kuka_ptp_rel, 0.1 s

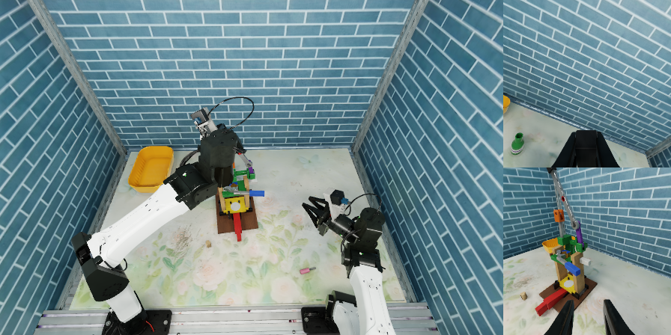R joints -15 46 24 15 -60 -5, 275 -229 256, 71 71 -6, 71 -71 -2, 29. L joints -51 100 110 -21 -55 -34, 399 31 450, 99 7 -11, 11 -90 42, 18. Camera -126 -45 914, 64 -1 -77, -2 -100 0

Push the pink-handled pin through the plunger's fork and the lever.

R: GRIP(30.2)
L: PTP_REL {A1 0.36, A2 -1.60, A3 -2.82, A4 1.63, A5 0.51, A6 -1.87}
L: GRIP(0.0)
